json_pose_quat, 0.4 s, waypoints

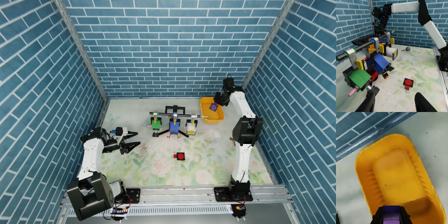R 561 -312 150, 49 7 -87, -37 -89 -27, 21. L 217 209 247, 33 -94 -12, -94 -34 1, 55. Camera -127 61 877, 64 -2 -77, -2 -100 1
{"right": {"position": [0.561, -0.312, 0.150], "rotation": [0.090, -0.942, 0.219, -0.236], "gripper": 0.021}, "left": {"position": [0.217, 0.209, 0.247], "rotation": [0.384, 0.613, -0.429, 0.542], "gripper": 0.055}}

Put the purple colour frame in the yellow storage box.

{"right": {"position": [0.562, -0.315, 0.138], "rotation": [0.102, -0.946, 0.236, -0.198], "gripper": 0.016}, "left": {"position": [0.217, 0.209, 0.248], "rotation": [0.384, 0.612, -0.429, 0.542]}}
